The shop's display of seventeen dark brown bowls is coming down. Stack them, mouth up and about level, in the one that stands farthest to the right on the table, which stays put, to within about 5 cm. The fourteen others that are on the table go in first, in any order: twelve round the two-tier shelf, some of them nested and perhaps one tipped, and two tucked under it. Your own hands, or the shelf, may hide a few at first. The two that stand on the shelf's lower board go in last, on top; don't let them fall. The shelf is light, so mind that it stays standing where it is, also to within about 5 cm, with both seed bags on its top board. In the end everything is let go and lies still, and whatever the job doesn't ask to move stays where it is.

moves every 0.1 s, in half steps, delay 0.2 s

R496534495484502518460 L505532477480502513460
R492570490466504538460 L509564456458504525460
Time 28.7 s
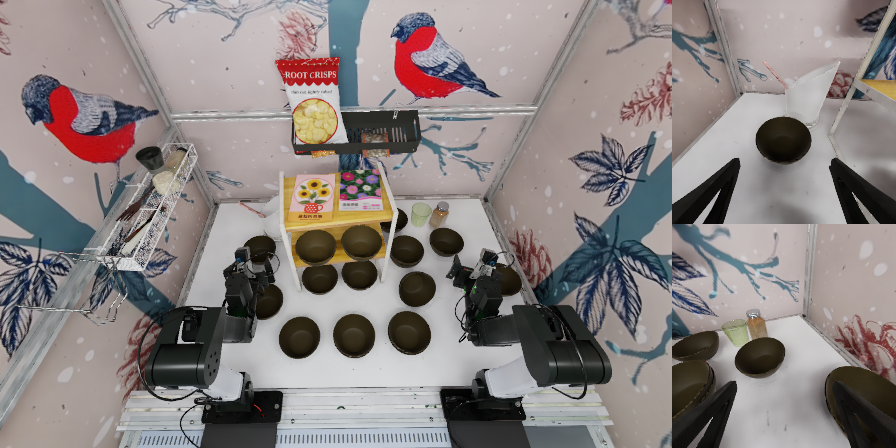C550 R601691376530518594595504469092 L428697379490523597599494512092

R491564496461508553463 L528562430449512539474
R490538505464512563483 L542550413449518546495
R486518510464518567491 L552538400452526552500
R488516507459522571500 L555538395452532557500
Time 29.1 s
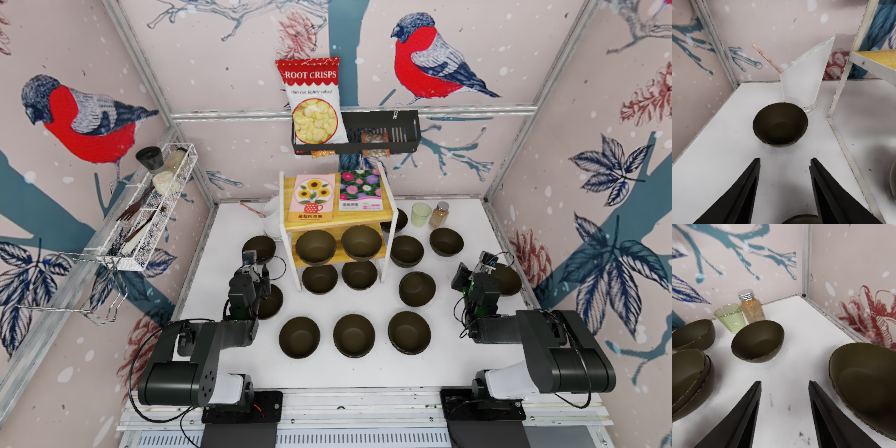C550 R601698376528535590593514466041 L432700374492534594600505507050

R491524496451528573500 L555544395448538562500
R491526487445534571500 L558548395445542564500
R489524481439540570500 L568538406440548571500
R488522478434546569500 L576518415439554573500
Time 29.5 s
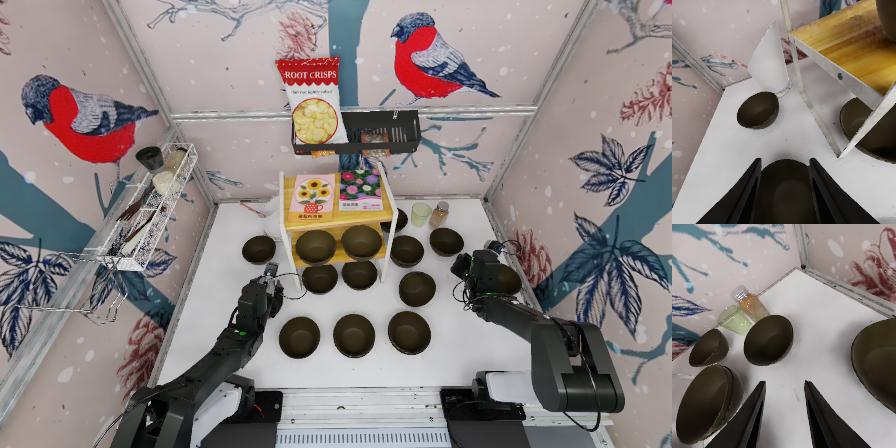C550 R599697380522552583583535456037 L443698362500544590596525488049

R487528472426554567500 L580506430436556580500
R488528464422558566500 L580504438433554585500
R488520471423562560500 L586504458438550586500
R491510477425566554500 L587502475444544583500
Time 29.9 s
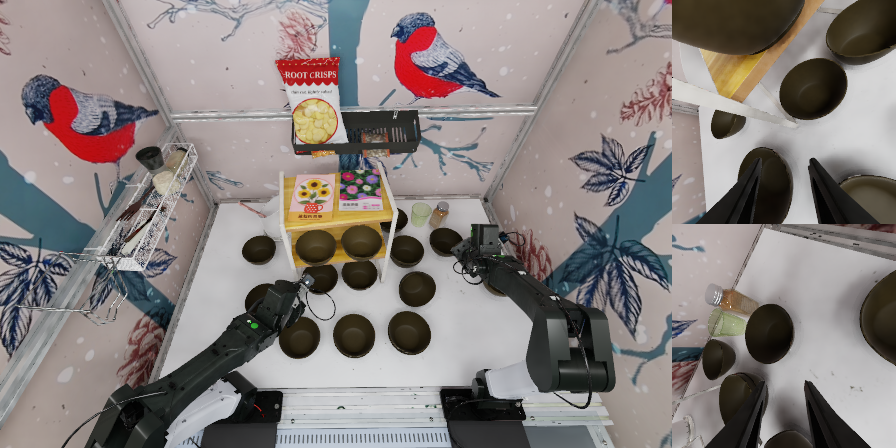C550 R598696384513579560554544429037 L464697352509569572571546446049

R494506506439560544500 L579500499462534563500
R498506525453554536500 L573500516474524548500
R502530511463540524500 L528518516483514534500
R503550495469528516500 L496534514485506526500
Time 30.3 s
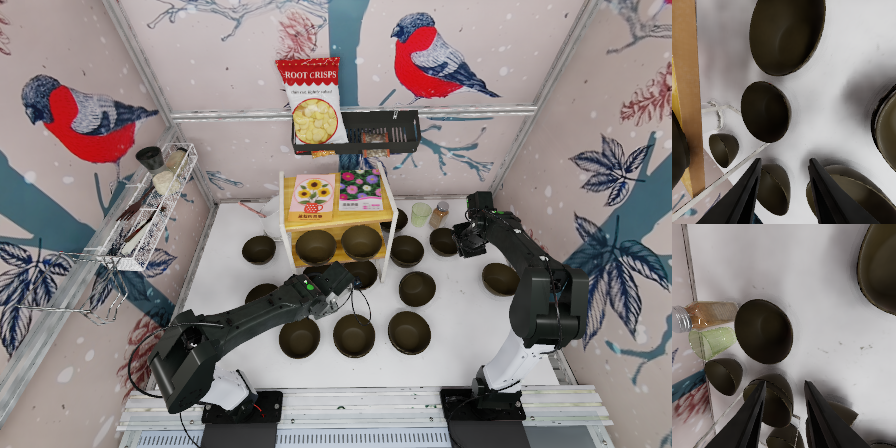C550 R597695391504594533521532408037 L486697352498586551537548420049

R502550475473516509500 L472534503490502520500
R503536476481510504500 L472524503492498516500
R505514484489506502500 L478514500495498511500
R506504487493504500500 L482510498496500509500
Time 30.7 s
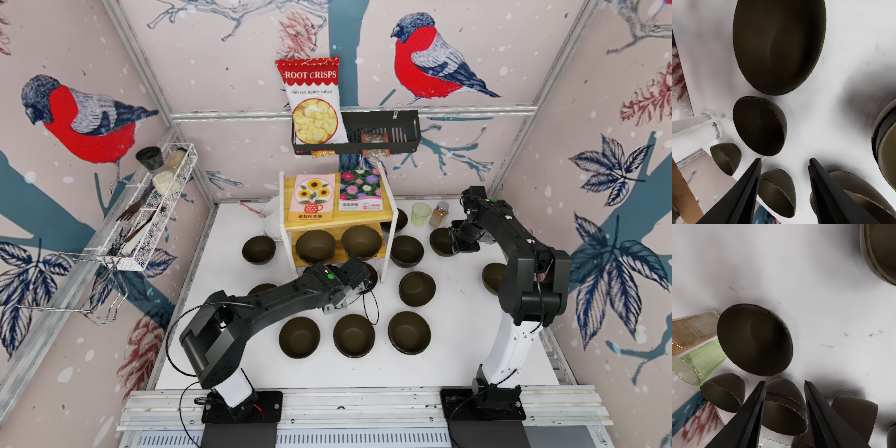C550 R596702393500598520507520402037 L490701355492589546529546416049

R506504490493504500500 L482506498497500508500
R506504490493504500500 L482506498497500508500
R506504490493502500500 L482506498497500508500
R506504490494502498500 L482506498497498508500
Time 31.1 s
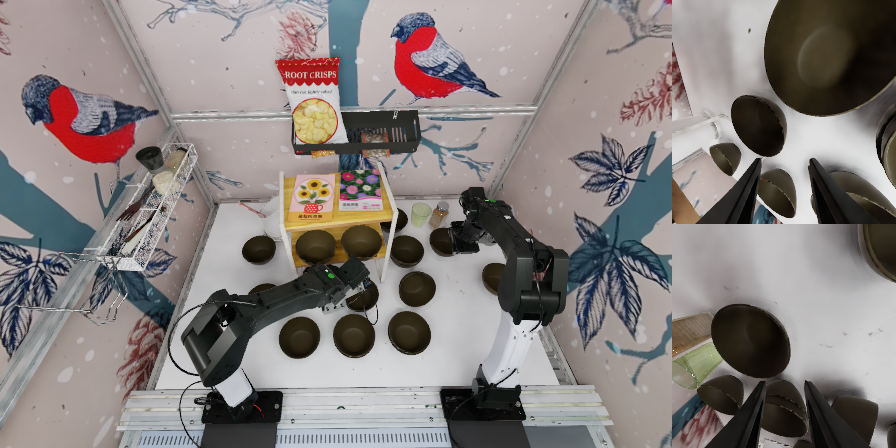C550 R596703392499598519506519402037 L489701355491589545529546416049

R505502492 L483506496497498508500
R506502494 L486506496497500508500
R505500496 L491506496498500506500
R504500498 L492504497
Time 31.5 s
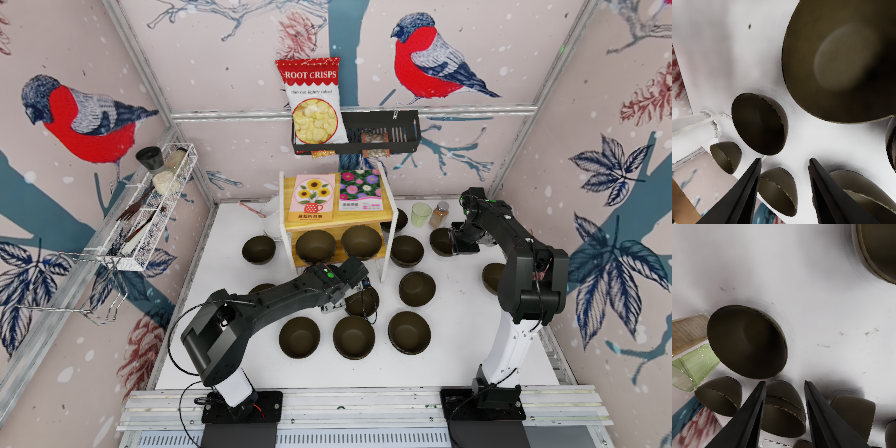C550 R596703391499598518505518402037 L488701355489589545528546416049

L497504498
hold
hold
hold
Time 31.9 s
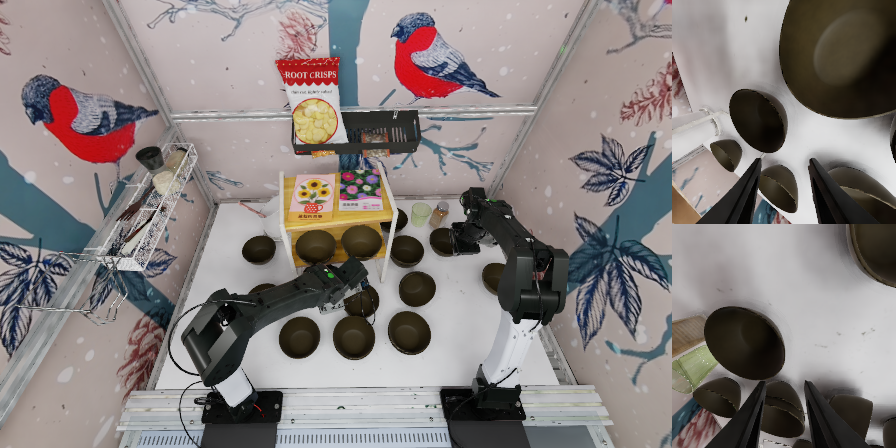C550 R597704391499599517505517402037 L487702355487589544527546416049

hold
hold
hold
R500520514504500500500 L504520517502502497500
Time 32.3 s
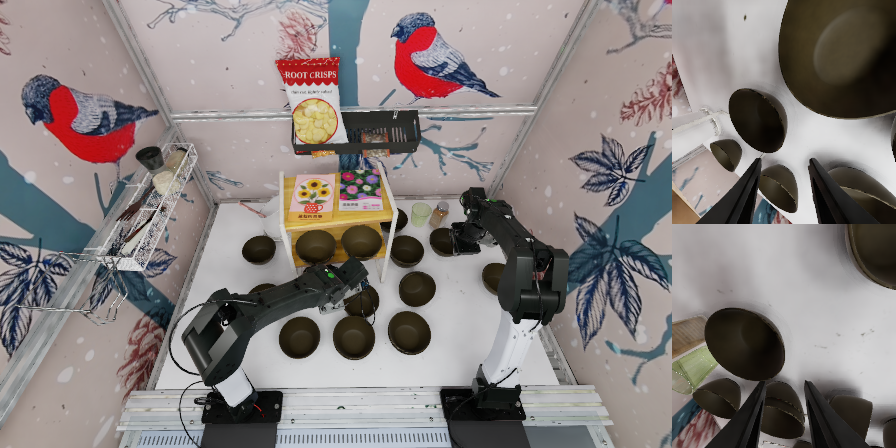C550 R597703391500599517505517402037 L487702355487589544527546415049

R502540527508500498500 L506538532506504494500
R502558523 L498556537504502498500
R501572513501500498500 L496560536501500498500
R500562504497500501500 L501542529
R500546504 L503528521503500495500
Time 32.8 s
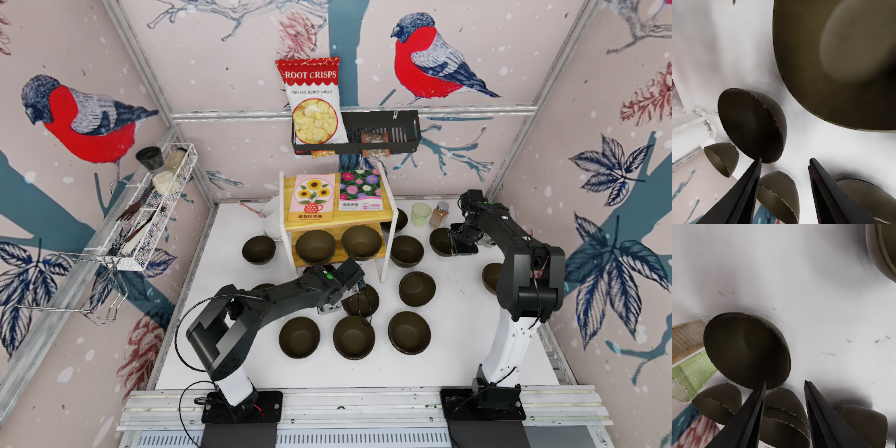C550 R598708393501598518505518402037 L485709357485589544526546415049

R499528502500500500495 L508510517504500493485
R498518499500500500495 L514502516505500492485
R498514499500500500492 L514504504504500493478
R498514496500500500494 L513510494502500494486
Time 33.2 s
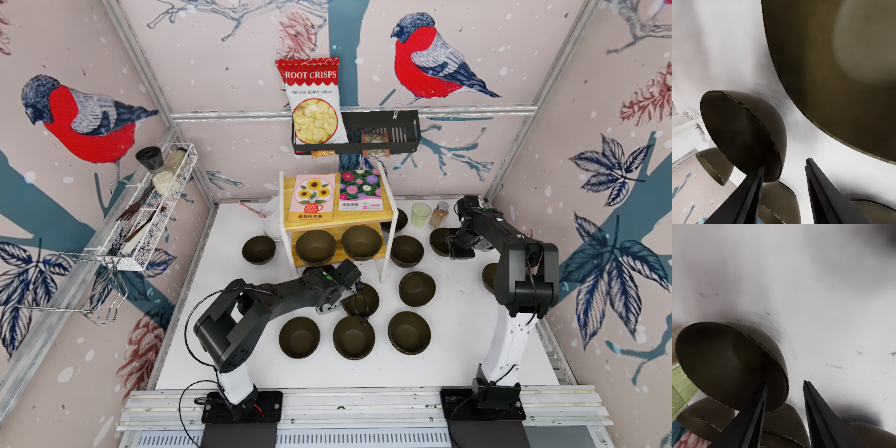C550 R598714394501599517505517402035 L483714359484589543526546415042

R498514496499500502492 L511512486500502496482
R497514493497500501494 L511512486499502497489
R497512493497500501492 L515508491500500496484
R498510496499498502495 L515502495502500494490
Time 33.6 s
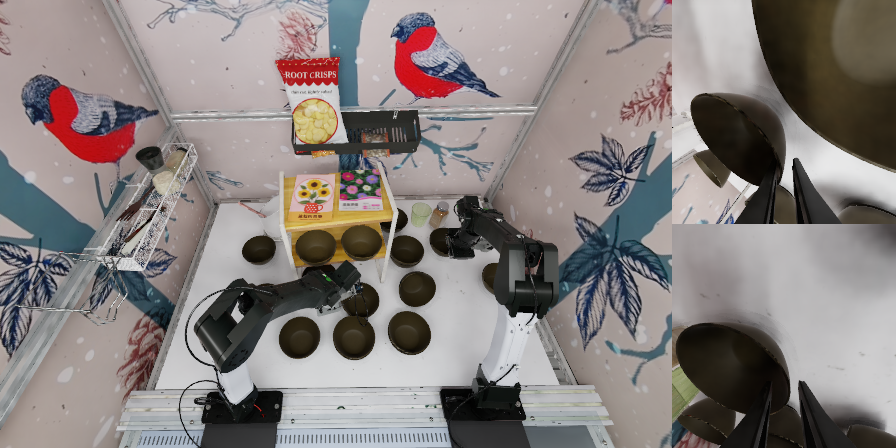C550 R598715394501598518505518402024 L483716359484589544526546415013

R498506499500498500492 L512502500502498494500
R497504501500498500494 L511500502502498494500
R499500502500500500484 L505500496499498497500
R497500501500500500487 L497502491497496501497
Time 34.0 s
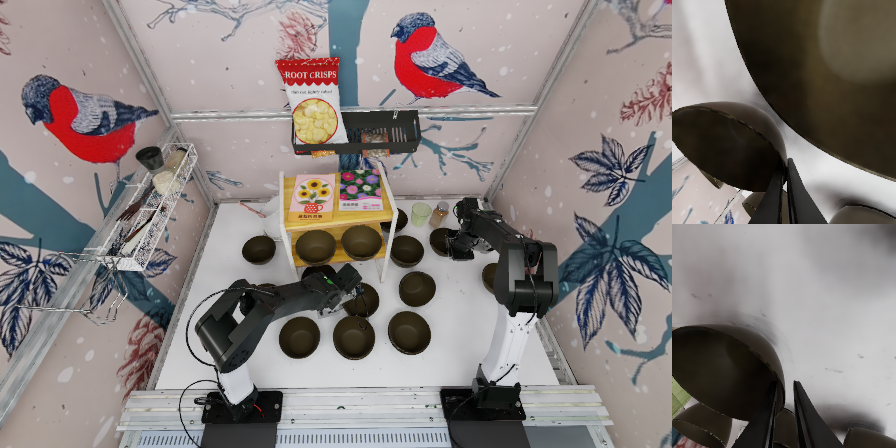C550 R598716393501599517504517402015 L483717358484589543525546415004

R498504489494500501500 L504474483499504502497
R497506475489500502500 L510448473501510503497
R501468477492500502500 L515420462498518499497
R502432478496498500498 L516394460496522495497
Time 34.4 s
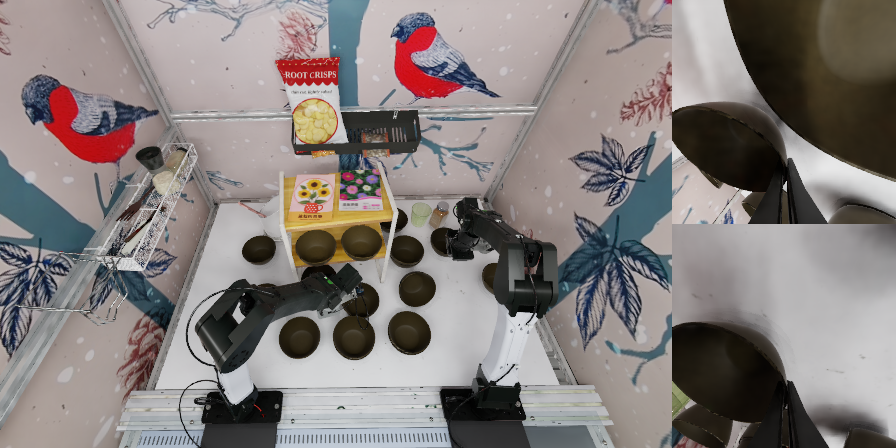C550 R598716393501599517504517402003 L483716357484589543524546414004

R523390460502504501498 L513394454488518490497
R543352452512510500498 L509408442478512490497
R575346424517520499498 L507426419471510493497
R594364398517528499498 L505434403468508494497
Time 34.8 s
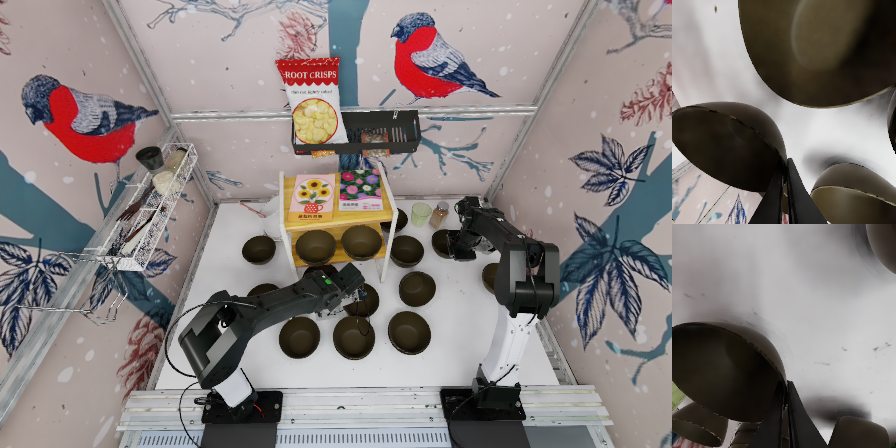C550 R599712390501599513503513401003 L485705351488590541518543411004

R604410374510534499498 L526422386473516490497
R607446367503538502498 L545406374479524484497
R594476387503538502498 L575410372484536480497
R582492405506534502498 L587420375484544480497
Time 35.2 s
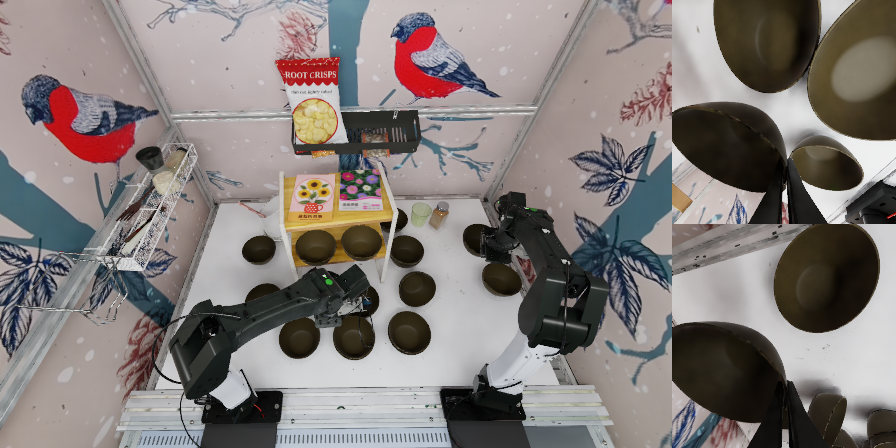C550 R615693374505598521486521403003 L489697338492595530510531405004

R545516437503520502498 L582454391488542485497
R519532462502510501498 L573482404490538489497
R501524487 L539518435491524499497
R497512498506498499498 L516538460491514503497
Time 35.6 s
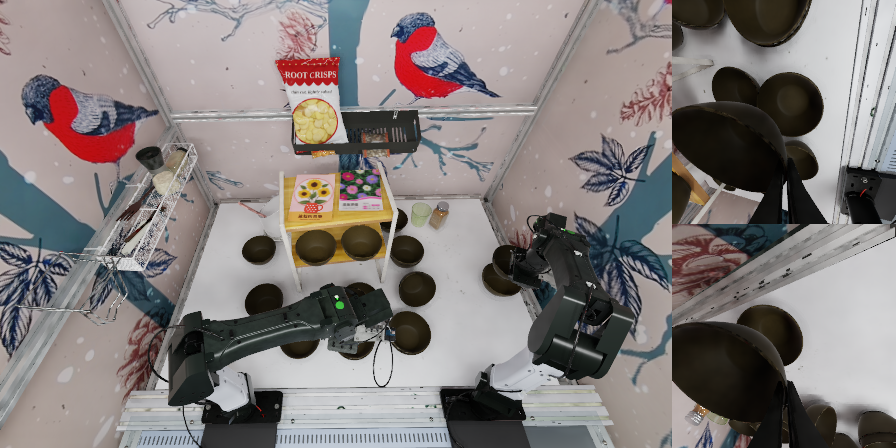C550 R628696357507599515466517407003 L503687319506597525488526404004

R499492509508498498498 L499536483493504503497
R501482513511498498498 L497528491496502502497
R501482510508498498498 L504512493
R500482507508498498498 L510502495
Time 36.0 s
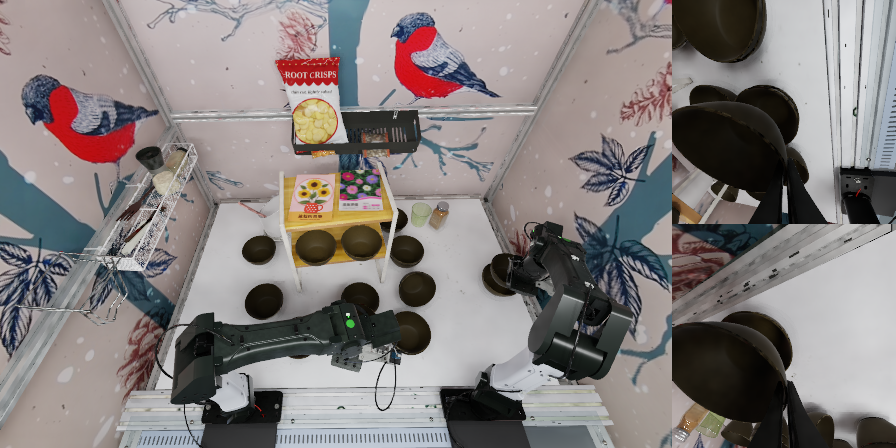C550 R628701355506599513465514407003 L505692313504598522479522405004

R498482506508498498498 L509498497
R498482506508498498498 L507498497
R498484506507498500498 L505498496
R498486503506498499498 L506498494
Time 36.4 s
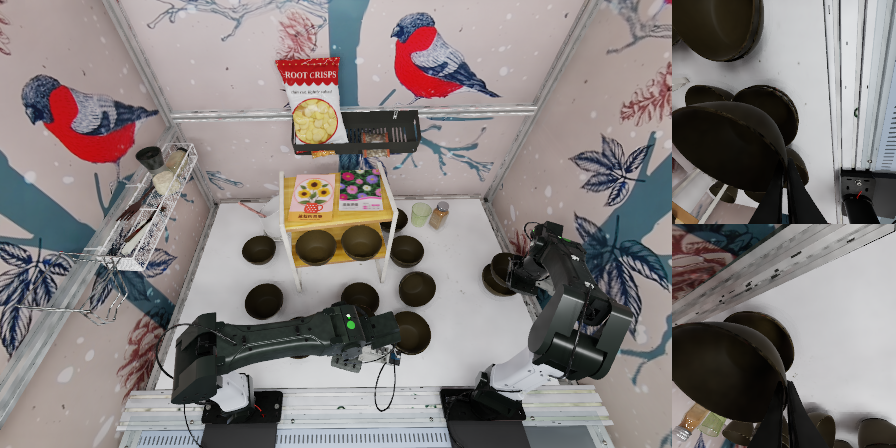C550 R628700355506599514465515407003 L505694313504598522479522405004

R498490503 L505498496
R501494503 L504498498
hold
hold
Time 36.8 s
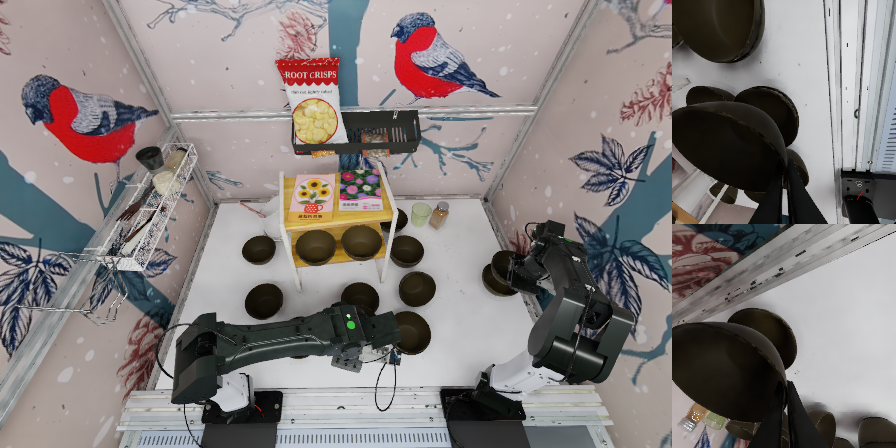C550 R628699356507598517466518408003 L506694313504598522479522405004

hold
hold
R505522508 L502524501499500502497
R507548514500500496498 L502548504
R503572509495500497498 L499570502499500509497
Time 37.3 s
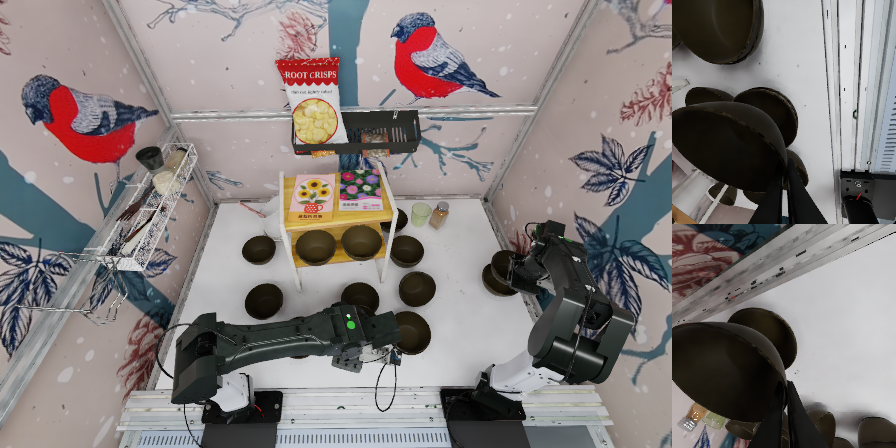C550 R628699356507598517466518408003 L506694312505598521479522405004

R498590499487500501498 L496578500497500515497
R497578493486500500498 L497562501498500511497
R498562492488502500498 L496544500497500508497
R501538491491502499498 L497522501
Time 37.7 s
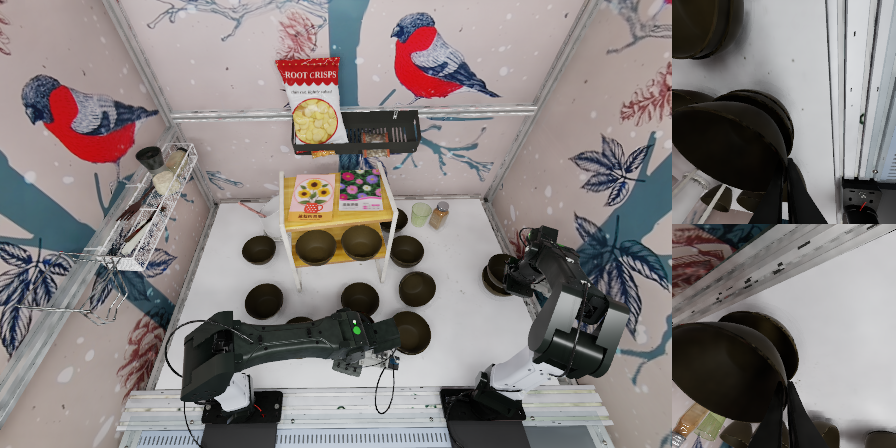C550 R628707357506599516467517407003 L505704312500598519478519404004

R501528491492502497498 L497512501
R501522491491502499527 L497508501501500503526
R499520490491502499527 L496506500501500503526
R494520480486502503519 L483504496499500509519
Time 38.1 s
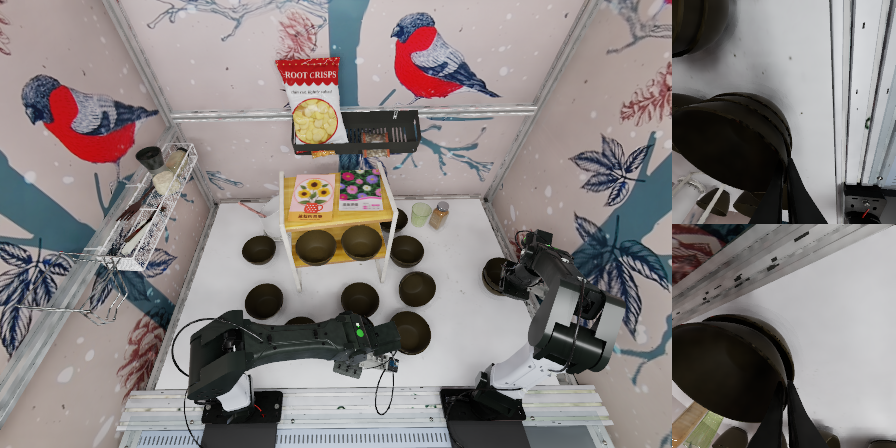C550 R628710357506599515467516407007 L505707312498598519478518404007

R488520466481502504500 L468504494497498515500
R491494466482504503500 L470478488496500514500
R494466468484506499500 L475454484497502512500
R489438481494504491500 L480432487496506507500
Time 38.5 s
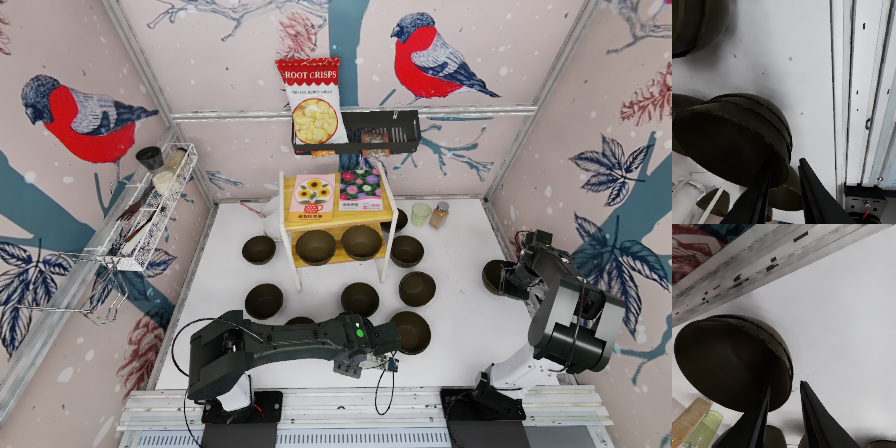C550 R627710356506599514467515407029 L504708312497598519478518404029

R481416493503502481500 L481418493496508502500
R435418498512488474507 L444424514494504501507
R397428501518478469507 L410434530493500500507
R363450498524470470500 L372454551491490499500
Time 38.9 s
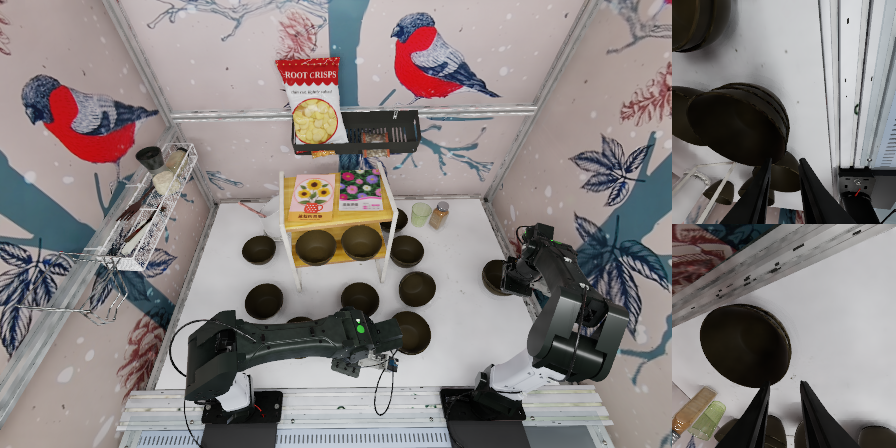C550 R624700356510598516470518406030 L503700311495598518476516404030

R354470494530466472500 L351476559493484500500
R355478500537468479500 L345494560496478500500
R355476511547468483500 L351500561498474496500
R352476516550468492500 L356502565505466492500
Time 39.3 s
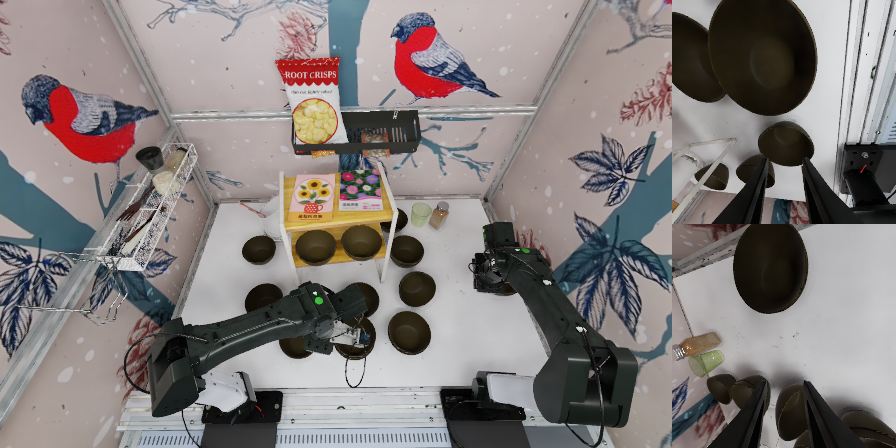C550 R602690357517593532493534406035 L487693320497599516485515402035

R346476518550468499500 L360504570512460489500
R365488518542474505500 L375512565515460491500
R378500519535476508500 L389518562517462492500
R433522526521490504500 L429534537510478495500
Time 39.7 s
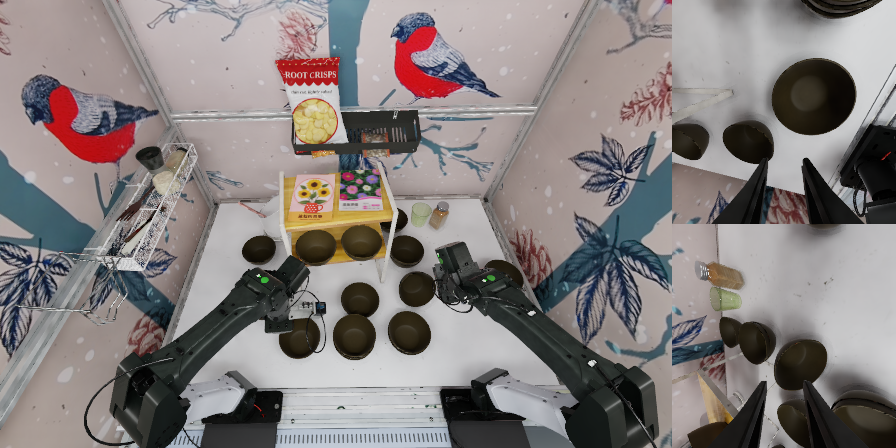C550 R570686357505581558523556420035 L456694333495598517515518403035

R474540533511502498500 L461544520504492498500
R500540533505508496500 L491536506
R508534524503510495500 L500524504502504497500
R511518516502508497500 L501512506
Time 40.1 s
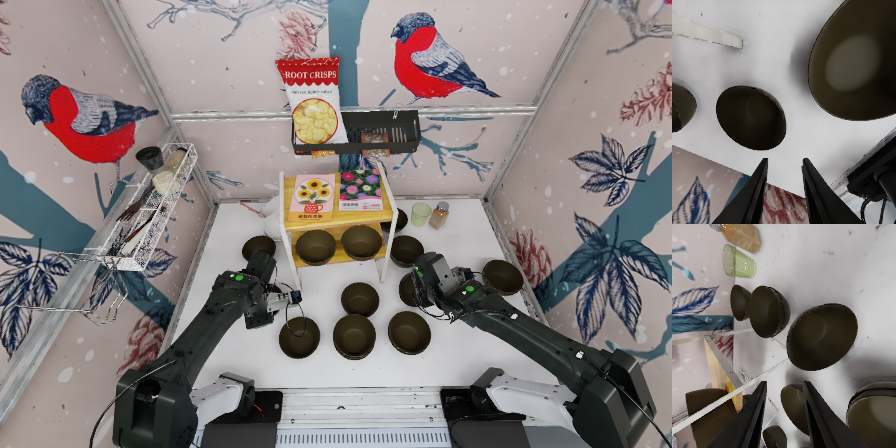C550 R557689359497576565530563429035 L443700337492598518531520407035

R513514513502508497500 L501506503
R513514509500508496500
R513516509500506496500
R513516506499506494500
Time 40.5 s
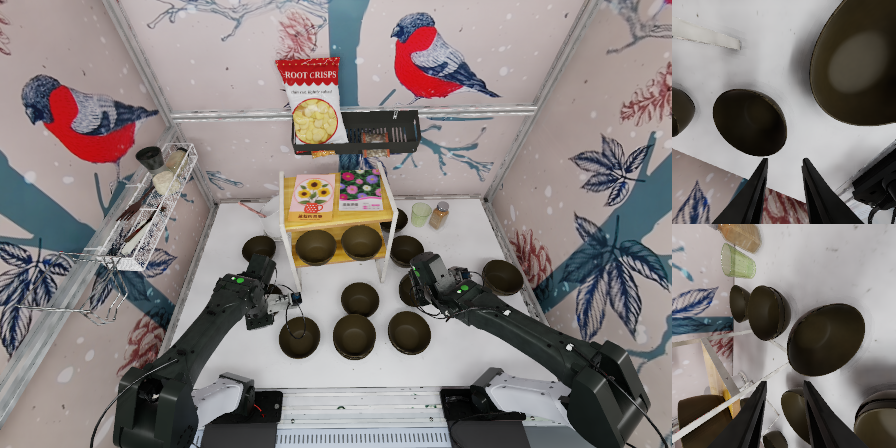C550 R557690361497575566529564429035 L443702338493598520530521407035

R513516506499506494500
R512514503499506494500
R509510501
R506504502
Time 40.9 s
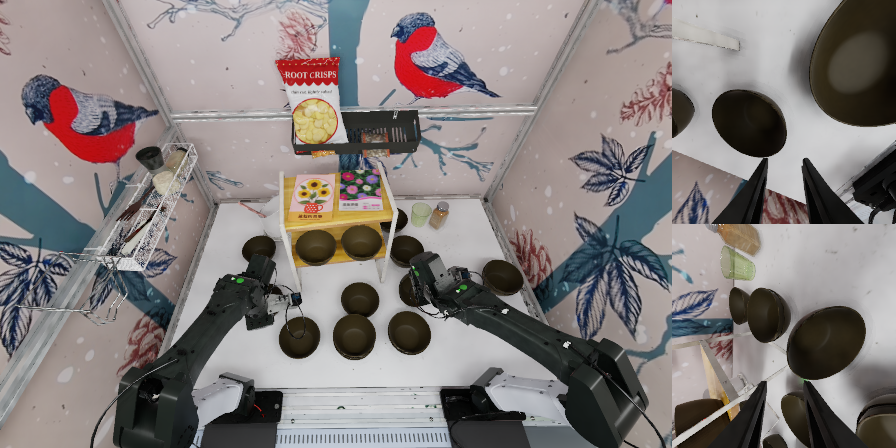C550 R558691361499575566529564429035 L443703338493598519530520407035

hold
hold
hold
hold
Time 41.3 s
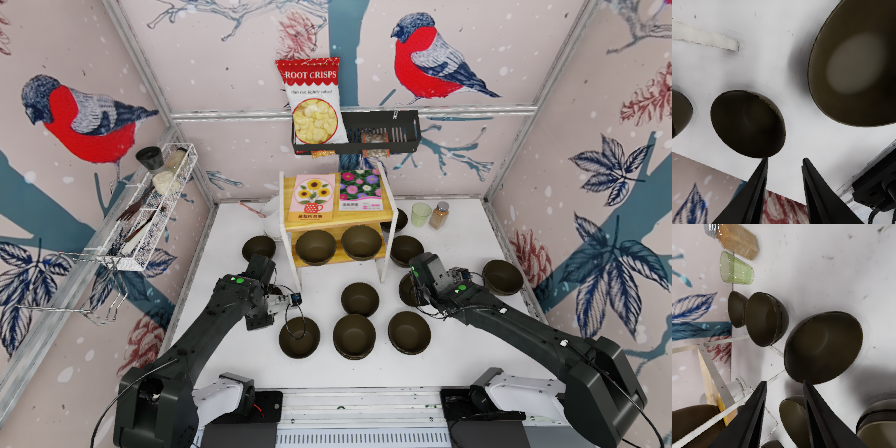C550 R559692362501575567529564428035 L443703338494598519529520407035

R493510522503496507500 L503520518506500499500
R486520544507492512500 L503540535511500498500
R488538549502492508500 L502560530506500499500
R485544545498490506500 L498566522500500500500
R484532532500490504500 L499552513
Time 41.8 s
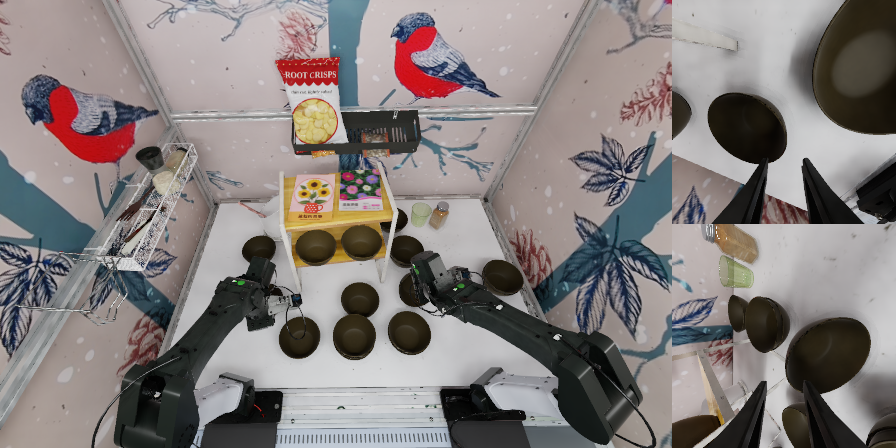C550 R560695365501574567526564428035 L443707339494598520530521407035

R486522522500492504500 L499536509500500500500
R485508512500492504465 L501518510500502500465
R486502507501492503465 L501510510500502500465
R486500503501492503486 L501506506500500500484
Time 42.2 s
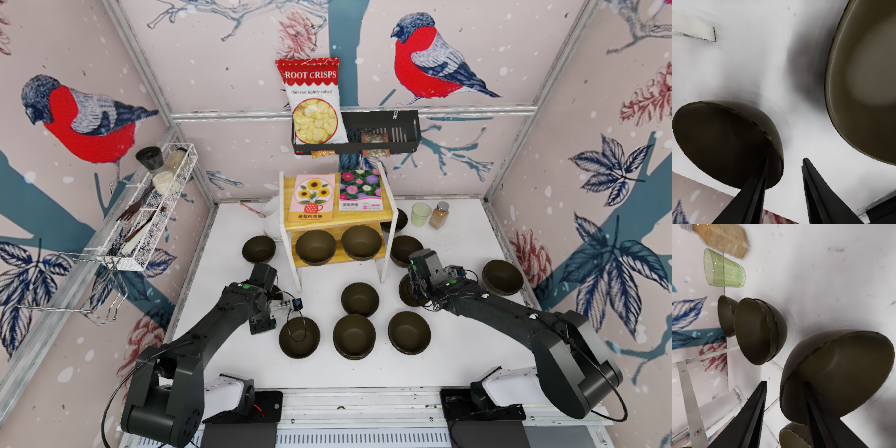C550 R560702370501576565526563427025 L442715339494598519530520407026

R491506496497492501500 L502506504
R497514486491492496500 L497508486492498502500
R505524474484490492500 L492512469483496504500
R506488473485480483497 L494476465485486505497
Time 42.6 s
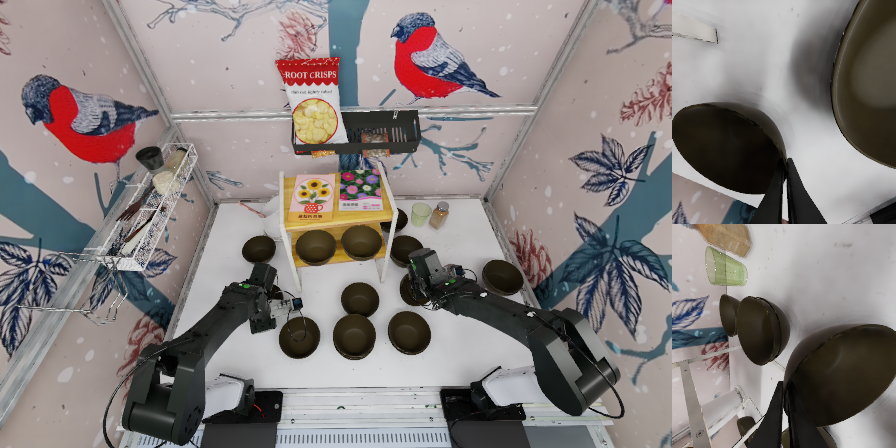C550 R560702371500575566526564428004 L442715340494598519530520407003

R508454469485470476497 L497442465488476504497
R533422474483460463497 L526400460494474501497
R556400483483454456497 L555368469508478498497
R579416484471448448497 L595372466512498496497
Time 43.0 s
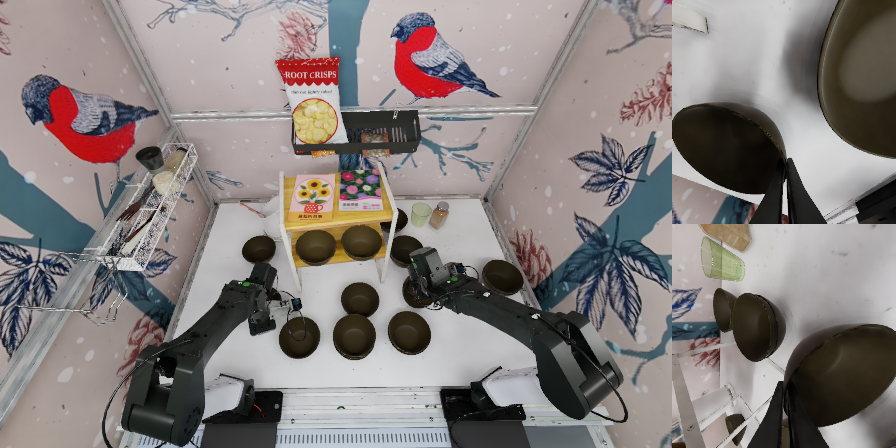C550 R561700369500578562536558427004 L442712337493599514534516407003

R589448476454444442497 L614392459509512497497
R589482465437440443497 L630422464503530502497
R585502460423438446497 L637438479504540505497
R581510455415434455497 L641454488503548509497
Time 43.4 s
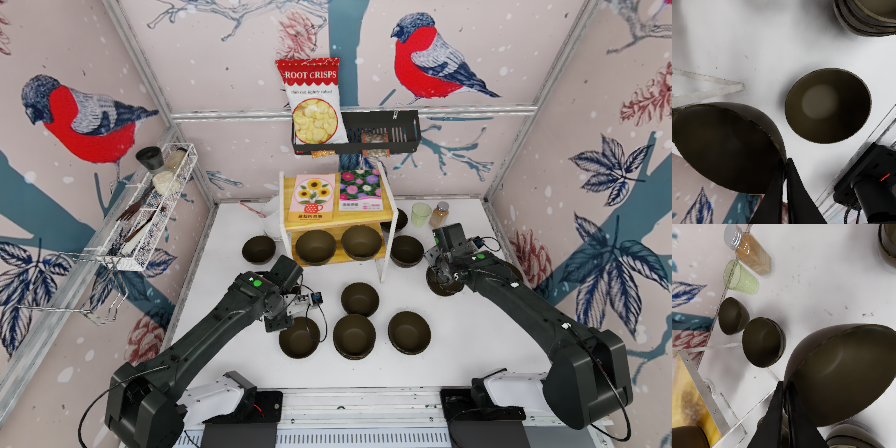C550 R574685371508583555560540431004 L462693333501598522526521406003

R580504454412432463497 L647460492507554507497
R585500467414430471497 L649466486506560506497
R591496477419428479497 L651472480506564506497
R608496498436434485497 L652480474504566505497
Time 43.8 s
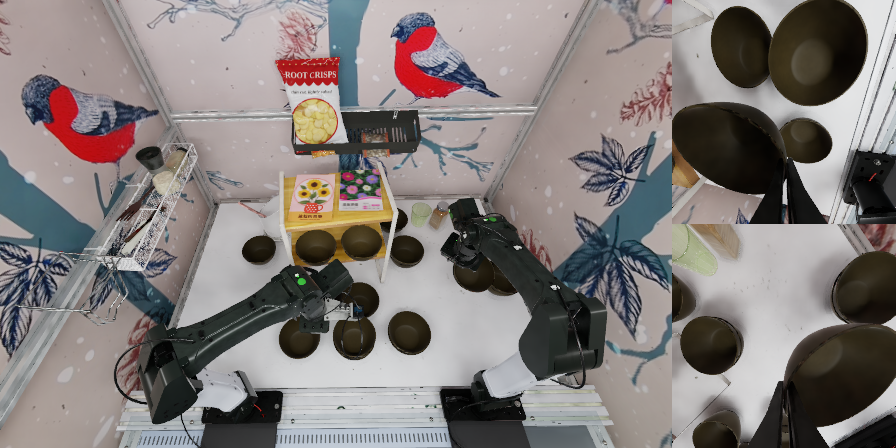C550 R588686371519595524581499441004 L488686330506598521496521402003

R622496510450442489497 L654484468504568505497
R618502509468458494497 L656490465504566500497
R604508508482470495497 L658492461506566499497
R561526489484478499497 L642504463505554496497
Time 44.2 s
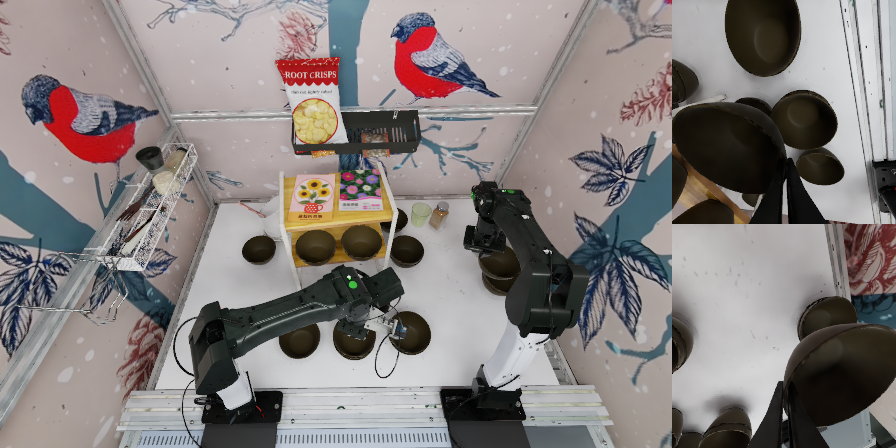C550 R607688376523597503592479466004 L516684326511597520462523410003

R527538484484484502497 L629514469506544494497
R501536487487488501497 L576534478503528499497
R493534486487492501497 L541544488501518503497
R491520492492494502497 L514536493500510504497
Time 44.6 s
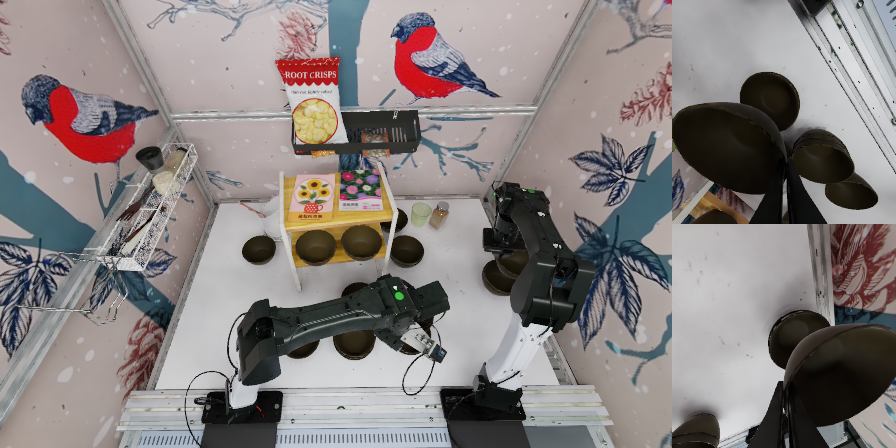C550 R619691375524597498594476474004 L536686321517597517441524423003

R494510494494496501497 L505532496500504504497
R493504496 L505524496
R492504495494496501497 L505518496
R493504493494496501497 L507512497
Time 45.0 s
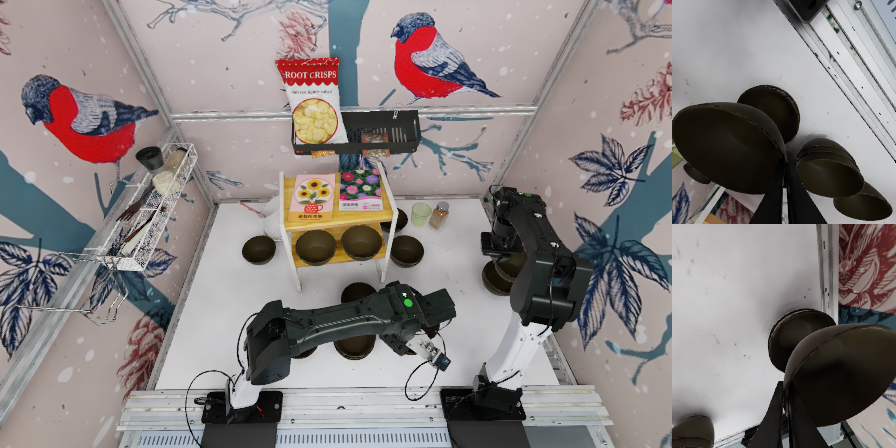C550 R619695375524597496594476477004 L541691319516597516435523427003

R493504493494498501497 L507510497
R493504493 L507508497
R495504492 L507510497
R495502492 L506508499
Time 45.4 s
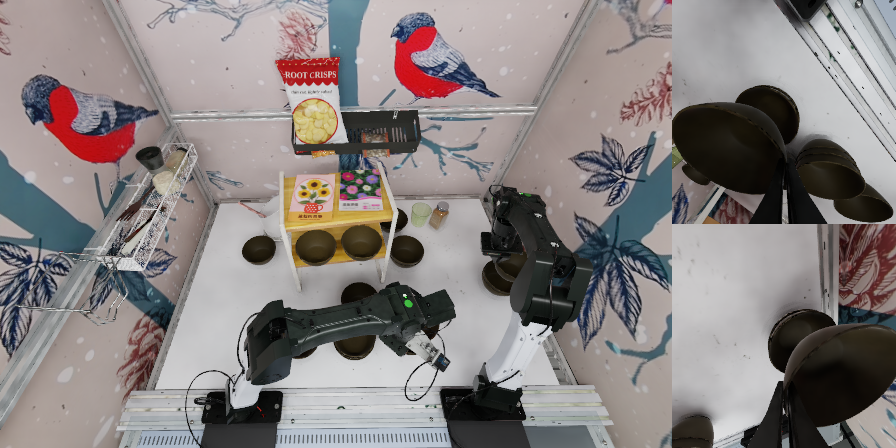C550 R619695375524597496594476478004 L541692319516597516435522427003

R494500494 L504504500
R495498497
L503496499
L503496499
